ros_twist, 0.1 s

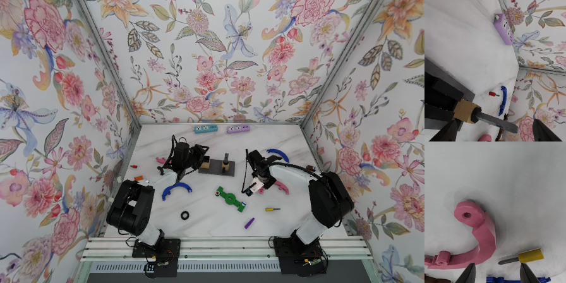R 292 -202 52, 23 -24 -94, 78 63 3, 40. L 401 102 147, 67 -61 -43, 30 -31 90, 68. Camera -128 70 892, 63 -1 -77, -1 -100 0

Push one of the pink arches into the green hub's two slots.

right_twist: {linear: {x: 0.000, y: -0.001, z: 0.004}, angular: {x: 0.00, y: 0.00, z: 0.00}}
right_gripper: {position: 0.040}
left_twist: {linear: {x: 0.000, y: 0.000, z: 0.000}, angular: {x: 0.00, y: 0.00, z: 0.00}}
left_gripper: {position: 0.068}
